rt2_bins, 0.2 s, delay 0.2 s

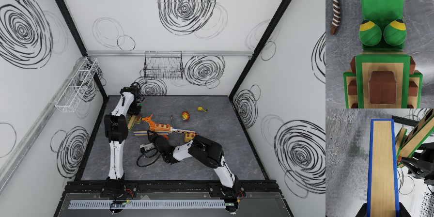R 323 146 76, 80 56 -22, 5 30 95, 31. L 457 263 97, 4 6 -100, -23 -97 -7, 32. Camera -126 65 886, 64 -1 -77, 0 -100 1

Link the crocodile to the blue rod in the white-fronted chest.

0 127 129 128 128 128 128 205 126 131 125 127 124 66 205
